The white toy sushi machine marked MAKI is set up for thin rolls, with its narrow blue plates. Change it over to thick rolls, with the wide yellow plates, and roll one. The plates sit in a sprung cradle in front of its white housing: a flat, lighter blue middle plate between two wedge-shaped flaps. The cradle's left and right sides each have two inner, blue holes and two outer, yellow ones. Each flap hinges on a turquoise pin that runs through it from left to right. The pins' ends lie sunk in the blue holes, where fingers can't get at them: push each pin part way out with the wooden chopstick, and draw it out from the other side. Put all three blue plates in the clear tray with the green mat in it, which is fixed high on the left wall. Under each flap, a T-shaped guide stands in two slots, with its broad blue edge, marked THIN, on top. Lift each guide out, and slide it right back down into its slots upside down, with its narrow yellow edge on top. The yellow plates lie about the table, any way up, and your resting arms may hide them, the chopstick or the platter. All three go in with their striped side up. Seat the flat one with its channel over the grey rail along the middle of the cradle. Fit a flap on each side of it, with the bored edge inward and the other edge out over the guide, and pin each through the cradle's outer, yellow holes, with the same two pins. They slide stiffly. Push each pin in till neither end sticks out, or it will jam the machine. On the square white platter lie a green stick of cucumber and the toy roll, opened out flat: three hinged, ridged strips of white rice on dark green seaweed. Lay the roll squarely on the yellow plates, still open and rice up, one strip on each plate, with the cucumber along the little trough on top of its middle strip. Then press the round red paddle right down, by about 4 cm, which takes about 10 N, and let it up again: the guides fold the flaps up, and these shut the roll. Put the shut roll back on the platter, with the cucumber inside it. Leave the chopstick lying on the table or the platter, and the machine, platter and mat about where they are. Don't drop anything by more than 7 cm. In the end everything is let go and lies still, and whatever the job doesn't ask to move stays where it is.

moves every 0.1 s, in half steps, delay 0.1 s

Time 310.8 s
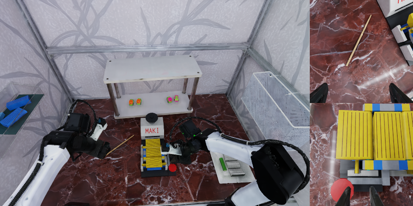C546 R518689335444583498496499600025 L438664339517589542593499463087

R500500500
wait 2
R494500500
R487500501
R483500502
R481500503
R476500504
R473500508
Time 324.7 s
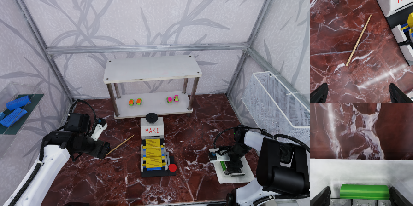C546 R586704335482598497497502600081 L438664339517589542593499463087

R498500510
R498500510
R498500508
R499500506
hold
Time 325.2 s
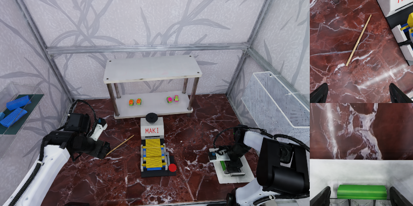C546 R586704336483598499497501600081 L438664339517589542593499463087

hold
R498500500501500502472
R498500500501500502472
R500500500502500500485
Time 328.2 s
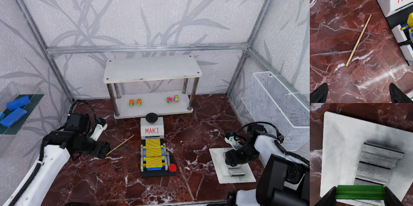C546 R596695336492599513597505522063 L438664339517589542593499463087

R528496511505534489490
R524496510504522491490
R524494510504514491490
R522494512504508491490
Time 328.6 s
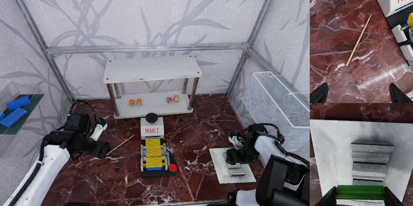C546 R597695336495599513600504507063 L438664339517589542593499463087

R520494511504506491490
R518494511506504491490
R517494513506504491490
R516494510506504493490
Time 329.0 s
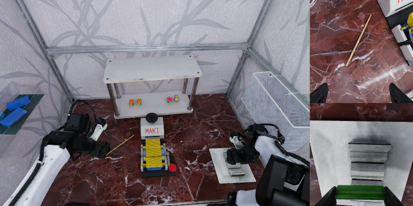C546 R598695336496599513600504505063 L438664339517589542593499463087

R512496509503502495490
R507498506
R503498505
hold
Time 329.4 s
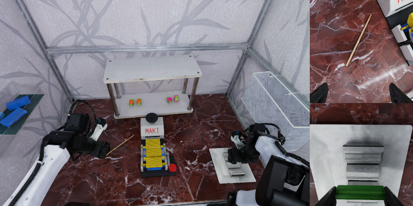C546 R600694337499599515600500504063 L438664339517589542593499463087

hold
hold
R505504505506500500490
R512508511511500499490
R510518511510500501490
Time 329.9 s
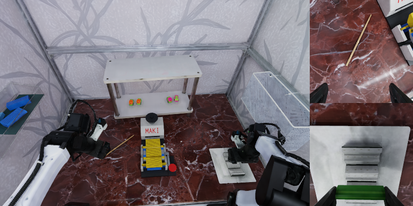C546 R600694337499599516600500504063 L438664339517589542593499463087

R503526505506498501490
R495528503503496503490
R493522502501494502490
R492524498499494504490
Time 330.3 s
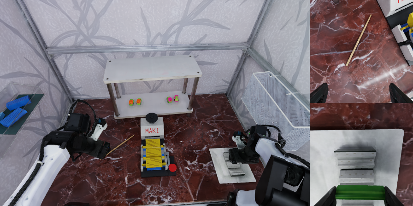C546 R602696339502598520600498501063 L438664339517589542593499463087

R491524496497494505490
R490530491497496505490
R488530491495496505490
R488526491497496505490
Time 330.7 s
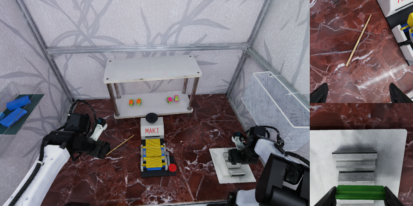C546 R602699339502598520600498502063 L438664339517589542593499463087

R491518494497496505490
R493514494497496505490
R491514496497496505490
R491512496497496505490
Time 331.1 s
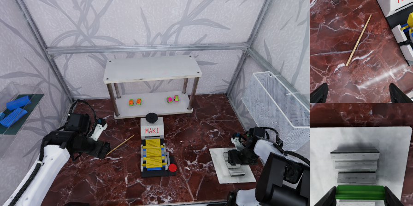C546 R602700338501598519600498502063 L438664339517589542593499463087

R491512496499496504490
R493510496499496504490
R493508496
R496502499
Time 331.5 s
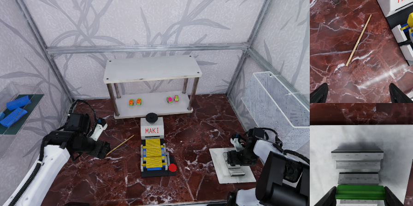C546 R601701338500598519600500503063 L438664339517589542593499463087

hold
hold
R500500498500500500516
R500502498500500500516
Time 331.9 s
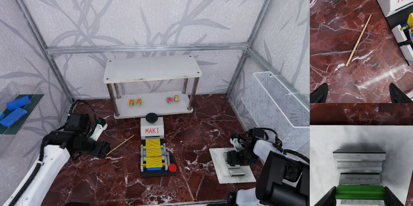C546 R601701338499598519600500504064 L438664339517589542593499463087

R500500498500500500512
hold
hold
hold
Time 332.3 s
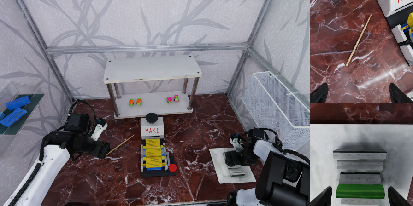C546 R601701338499598519600501504077 L438664339517589542593499463087

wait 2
R500506500498500500500
R500512500
R502514500
R500518498496500499500
R500518498494500499500
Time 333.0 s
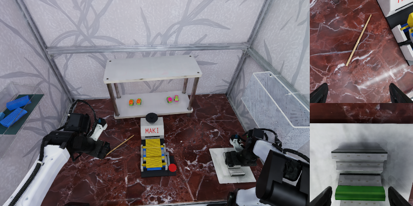C546 R601703338499598518600501504077 L438664339517589542593499463087

R500518498
R502512499
R505508497
R505504497
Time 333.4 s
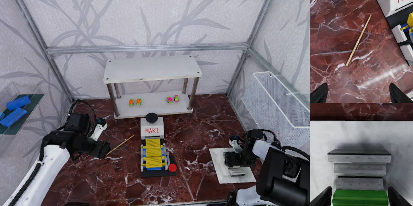C546 R601704337498599517600502504077 L438664339517589542593499463087

R503504497
R503506497
R503504497
R503504497
R500504498
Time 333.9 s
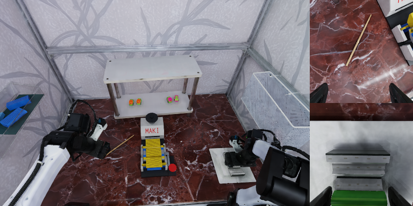C546 R601705337499599517600501504077 L438664339517589542593499463087

hold
hold
hold
R500498502500502500476
